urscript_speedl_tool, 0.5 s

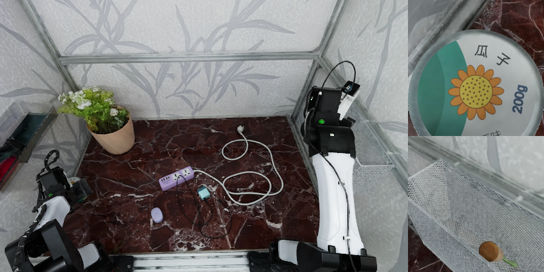R 385 460 458, 70 39 60, 66 -3 -76, 54. L -538 807 396, -37 78 51, 81 0 58, 91. Camera 896, -1 76 65, 100 1 0

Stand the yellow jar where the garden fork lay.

speedl(in_tool([0.000, 0.000, 0.000, 0.00, 0.00, 0.00]), a=5) # right
rq_move(101) # right
speedl(in_tool([-0.008, 0.000, 0.091, 0.00, -0.02, 0.00]), a=5) # left
rq_move(0) # left
